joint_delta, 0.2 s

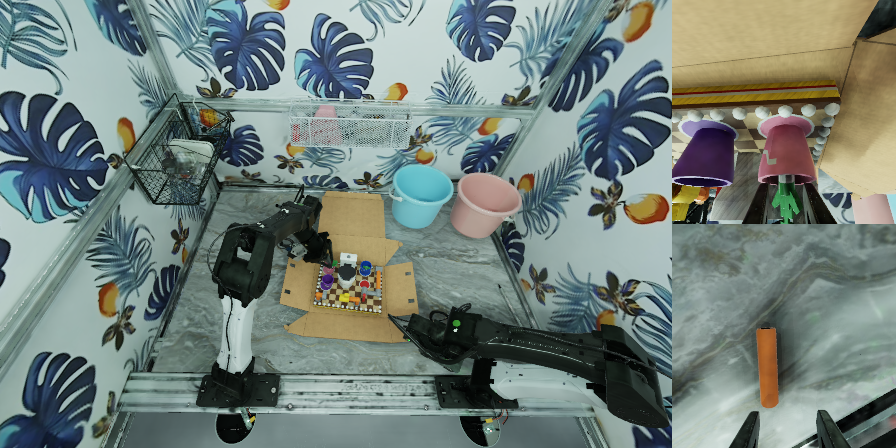R joints 62 63 28 -59 16 94, 94 -220 42, 19 -18 -96, -53 -85 6, 39. L joints -14 120 90 -54 30 -100, 362 84 74, -9 -49 -86, 98 -18 0, 23. Camera -135 84 854, 64 -2 -76, 0 -100 3

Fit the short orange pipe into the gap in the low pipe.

R475530454617501460495 L500500500500500500501
